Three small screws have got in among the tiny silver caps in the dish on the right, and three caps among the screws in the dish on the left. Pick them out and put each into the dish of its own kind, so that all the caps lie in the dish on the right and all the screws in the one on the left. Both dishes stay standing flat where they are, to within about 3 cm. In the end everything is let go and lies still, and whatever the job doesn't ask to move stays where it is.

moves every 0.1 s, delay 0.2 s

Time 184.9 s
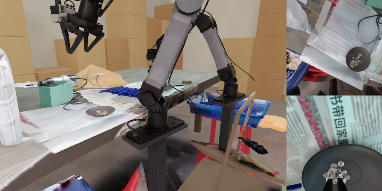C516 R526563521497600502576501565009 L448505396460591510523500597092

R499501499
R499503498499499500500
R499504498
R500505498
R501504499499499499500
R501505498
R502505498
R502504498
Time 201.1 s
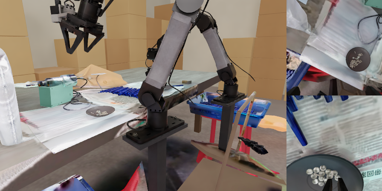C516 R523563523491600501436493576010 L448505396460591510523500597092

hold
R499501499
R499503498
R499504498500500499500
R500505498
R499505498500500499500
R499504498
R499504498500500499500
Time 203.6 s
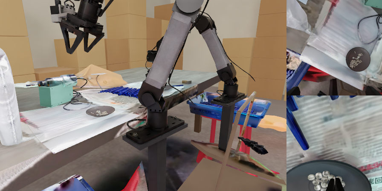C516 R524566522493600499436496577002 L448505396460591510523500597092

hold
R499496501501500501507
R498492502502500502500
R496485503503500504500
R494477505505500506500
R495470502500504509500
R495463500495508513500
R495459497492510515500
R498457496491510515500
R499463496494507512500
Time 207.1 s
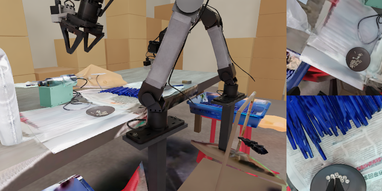C516 R515550508476596488446497584002 L448505396460591510523500597092

R440481438494514515500
R438486438493515517500
R437488437492516518500
R436490437492516518500
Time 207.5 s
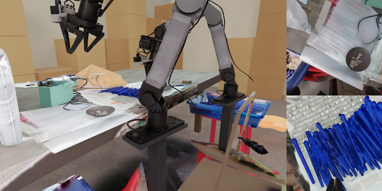C516 R500546486467593485452498588002 L448505396460591510523500597092

R433490438492516519500
R432493438493516517500
R430498440494516516500
R427498441495515515500
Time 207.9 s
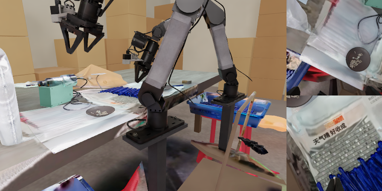C516 R486544463454587480460500592002 L448505396460591510523500597092

R425493442496515516500
R425496443497513515500
R429503443499511513500
R445520460500509510500
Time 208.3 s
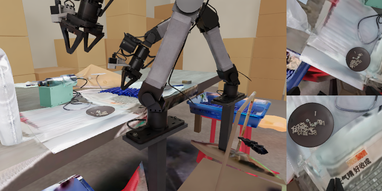C516 R470547442448583479466503594002 L448505396460591510523500597092

R460535475501508508500
R474535491501508507500
R476526497501507508500
R478515499501506509500
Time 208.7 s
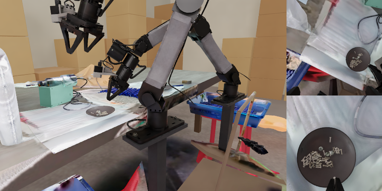C516 R461558431447582480469503595002 L448505396460591510523500597092

R481511500501505509500
R484510500501504507500
R486510500501504506500
R486509500501504505500
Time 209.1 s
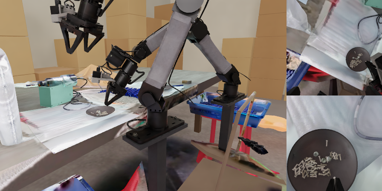C516 R459560431444580481470502595002 L448505396460591510523500597092

R487508499501504505500
R487509499501504505500
R487508499501504505500
R488507500501504505500
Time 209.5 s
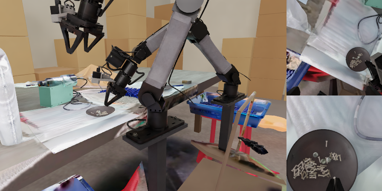C516 R458560431443580481471502596002 L448505396460591510523500597092

R491501500501503504500
R493495499501501504500
R496494497500500503500
R498496497
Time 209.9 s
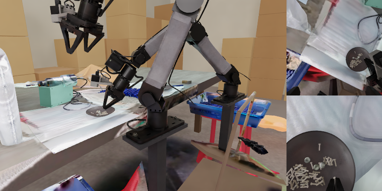C516 R456563432440579484475500597002 L448505396460591510523500597092

R500498497
R501498498
R501499498
hold
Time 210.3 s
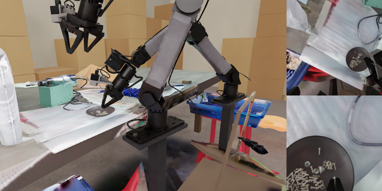C516 R455563432439578484475500597002 L448505396460591510523500597092

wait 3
R501499500500500500514
R501499500500500500507
hold
hold
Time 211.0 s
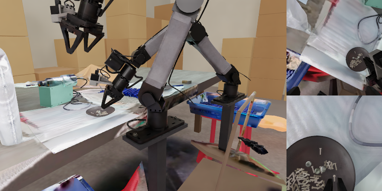C516 R455563431439578484474500597013 L448505396460591510523500597092

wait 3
R500496500
R500492500500500501500
R499485500500500502500
R498477499499500504500
R497467499499500506500
R496458499498500507500
R501446506498501507500
R507438513498503505500
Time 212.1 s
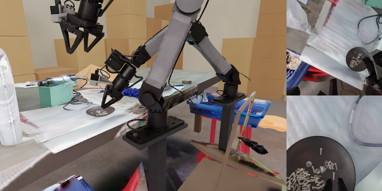C516 R455561431438577484474500597009 L448505396460591510523500597092

R525445534495512499500
R541458553492521494500
R552477569488532488500
R552488576486539485500
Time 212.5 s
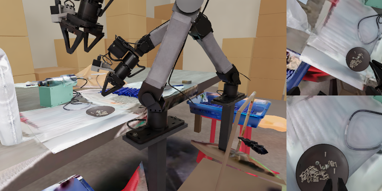C516 R460546434435575484479503598009 L448505396460591510523500597092

R549494572485543484500
R549497564485544483500
R549498559485545482500
R550498558484545482500
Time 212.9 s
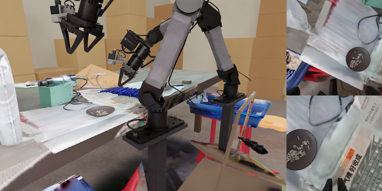C516 R474544456443582497519517597009 L448505396460591510523500597092

R552499557484546481500
R555499557484546481500
R556499555484546480500
R556496553484545481500
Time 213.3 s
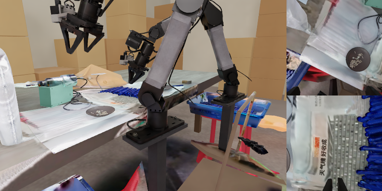C516 R486546472458591505561524575009 L448505396460591510523500597092

R556494554484545481500
R555491553484544483500
R558494555483543483500
R563502555482541482500
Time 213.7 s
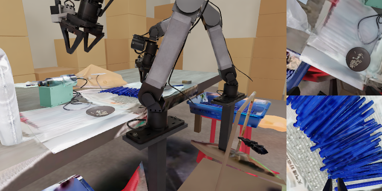C516 R500547491476597507591519536009 L448505396460591510523500597092

R563513552483533484500
R560523548485526486500
R549535533488515489500
R540543519490507491500
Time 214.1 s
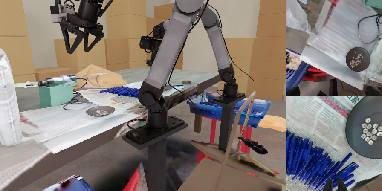C516 R516548512487599503599513497009 L448505396460591510523500597092

R527541505492501493500
R513534501494498497500
R505520500496498499500
R504512499497498499500
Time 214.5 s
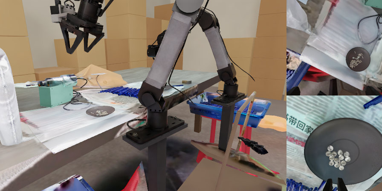C516 R526559517495600497599505488009 L448505396460591510523500597092

R505508499496499498500
R508508498496499498500
R509508497495499497500
R509507497495499497500
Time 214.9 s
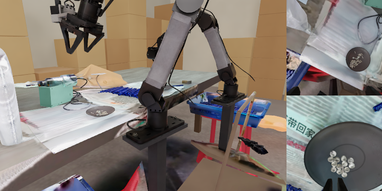C516 R525561518493600498599507490009 L448505396460591510523500597092

R508506497496500497500
R507504496497500497500
R506501496498500498500
R506501496498500498500
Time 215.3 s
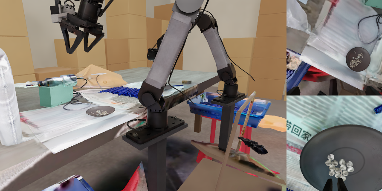C516 R525562518494600496599506490009 L448505396460591510523500597092

R506500496
R504500497
R503500498
hold
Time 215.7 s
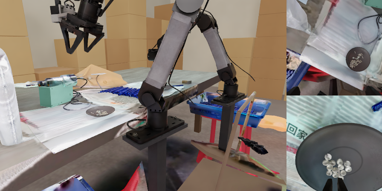C516 R526563518495600495599505490009 L448505396460591510523500597092

hold
hold
hold
hold
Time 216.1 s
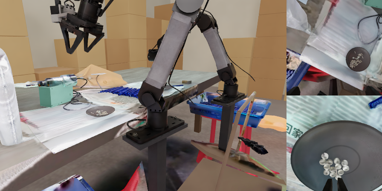C516 R527563517496600494599504490009 L448505396460591510523500597092

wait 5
R499500500501499500500
R498502500502498499500
R498503500502498499500
R498504500
R499505500501498499500
R499506500
R499507501501498498500
R499507500
R498507501
R498507501
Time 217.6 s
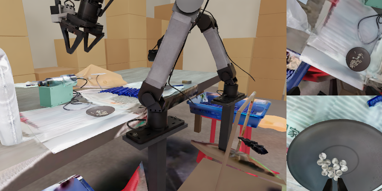C516 R528564517497600494599503490009 L448505396460591510523500597092

R498507501
R498506501
R498506501
R498506502
R498506502
R498505502
R498503502
R497501503
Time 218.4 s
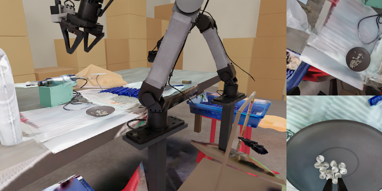C516 R528565516498600493600501491009 L448505396460591510523500597092

R497500502
R497500502
R497500502
R498500501
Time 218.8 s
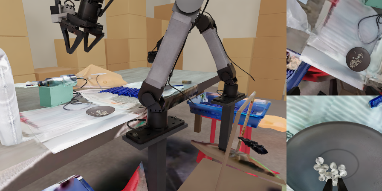C516 R528565517499600494600501491009 L448505396460591510523500597092

R498500501
hold
hold
R500500500499500500495
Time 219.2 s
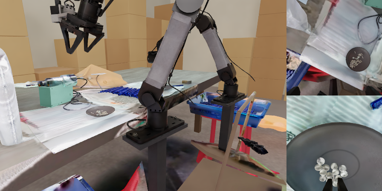C516 R528565517498600495600501492009 L448505396460591510523500597092

R500500500499500500495
R499500500499500500495
hold
hold
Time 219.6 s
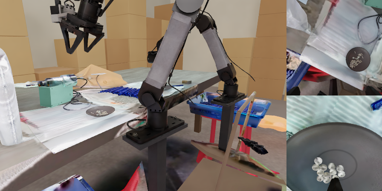C516 R528566517498600495600501492000 L448505396460591510523500597092

hold
R498496500500500501507
R497492501501500502500
R495484502502500504500
R494476504504500506500
R494470501505492508500
R495463499506483509500
R496459497507478509500
R498460494507476509500
R500470492505482506500
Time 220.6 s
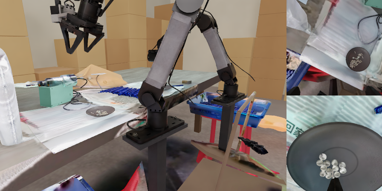C516 R526561518494600498600506503000 L448505396460591510523500597092

R503479492503489504500
R504485493501494502500
R504487494501497502500
R503486495501498502500
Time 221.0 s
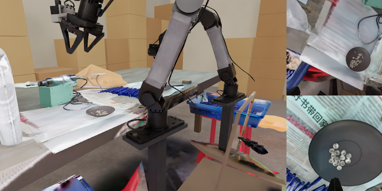C516 R526557517491600500598509517000 L448505396460591510523500597092

R504486495
R503486496
R503490496
R503496496
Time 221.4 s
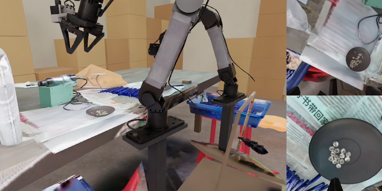C516 R526555517489599502598510519000 L448505396460591510523500597092

R503501496
R502503497
R501502499
hold
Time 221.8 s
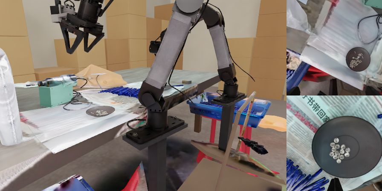C516 R526553516489599502598511519000 L448505396460591510523500597092

hold
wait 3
R505506503498511498500
R510511506497522495500
R513515507496534492500
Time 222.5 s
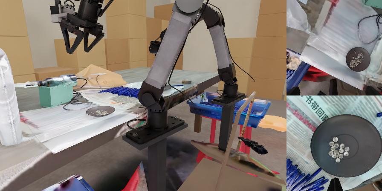C516 R527553516489599502598510518000 L448505396460591510523500597092

R514519507494543489500
R514523509494548487500
R513522512496550487500
R510516513499538490500
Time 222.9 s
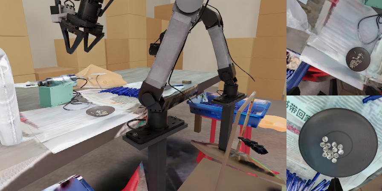C516 R529558515496600497599503487000 L448505396460591510523500597092

R508512512501526493500
R506507512502516495500
R505505511502510496500
R505504511502507497500
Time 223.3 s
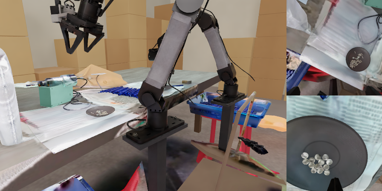C516 R530561515501600494591496460000 L448505396460591510523500597092

R504504511502505497500
R505505511502505497500
R504505511502504497500
R503503510502503497500
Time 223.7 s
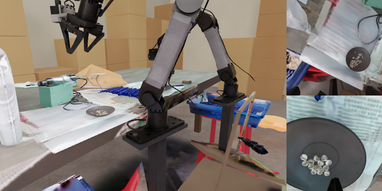C516 R530562516502600494590496457000 L448505396460591510523500597092

R501501507502502498500
R500499503
hold
hold
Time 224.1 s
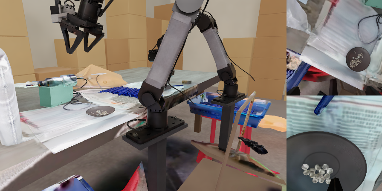C516 R531563518504600496589495454000 L448505396460591510523500597092

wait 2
R502502500
R504504501498500499500
R504506501
R504507500498499498500
R503507499
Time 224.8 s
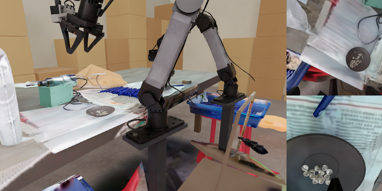C516 R532563519505600496588494453000 L448505396460591510523500597092

R502506498498498499500
R502505498
R502506498498499499500
R502505498
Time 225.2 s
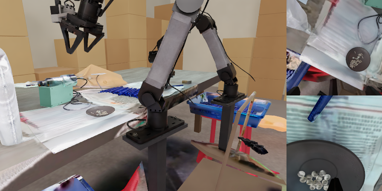C516 R532564519506600495588492453000 L448505396460591510523500597092

R502505498
R502504498
R501504498499498499500
R501504498
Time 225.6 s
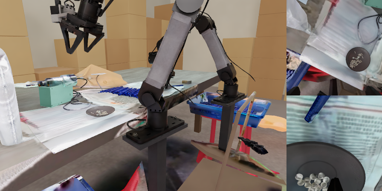C516 R533565518507600494588491453000 L448505396460591510523500597092

R501504498
R501503499
R501502499
R501502499
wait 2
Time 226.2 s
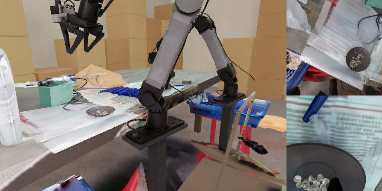C516 R533566518507600494588490454000 L448505396460591510523500597092

hold
hold
R500501500
R498501501500500501500
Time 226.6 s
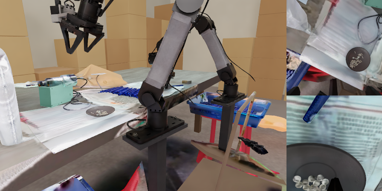C516 R533566518508600494589490454000 L448505396460591510523500597092

R497501502501501502500
R495501503502501502514
R494501504502501503506
R494501505503500503500
R493501505503500503500
R492501506503500504505
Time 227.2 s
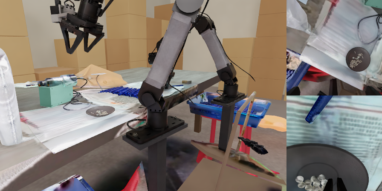C516 R532566518507600494589491455002 L448505396460591510523500597092

R491501507504501504505
R490501508504501505505
R490501508504501505500
R489501508504500505500
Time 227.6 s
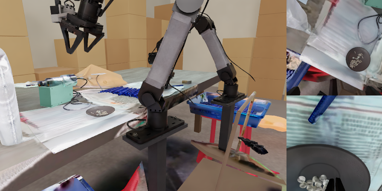C516 R532566519506600495589492455005 L448505396460591510523500597092

R488501509504500506500
R487501510505501506500
R486501511505501507500
R486501511505501507500
R486501510505501506500
R487501510505501506500
R487501510505501506500
R487501510505500506500
R487501510505500506500
R487501509504500506500
R488501509504500506500
R488501509504500505500
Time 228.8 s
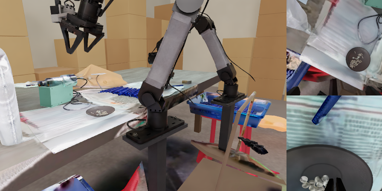C516 R531566519506600495589493454006 L448505396460591510523500597092

R489501508504500505500
R489500508504500505500
R489501508504500505500
R489501508504500505500
R490501508504500505500
R490501508504500505500
R490501507503500505500
R490501507503500505500
